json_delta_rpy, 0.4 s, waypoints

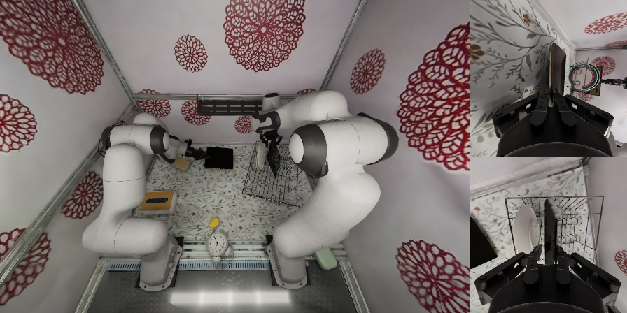R 527 -284 214, -8 -16 -98, -33 -93 18, 32. L 591 150 36, 0 -89 -45, 0 -45 89, 5. Camera -127 -51 896, 64 -1 -77, -1 -100 0

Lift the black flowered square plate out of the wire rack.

{"right": {"position": {"x": -8.1, "y": -20.6, "z": 6.0}, "rotation": {"roll": -12.1, "pitch": 3.4, "yaw": 1.7}, "grip": 0.25}, "left": {"position": {"x": 1.2, "y": -0.7, "z": -5.9}, "rotation": {"roll": 1.4, "pitch": -0.1, "yaw": 0.1}, "grip": 0.23}}
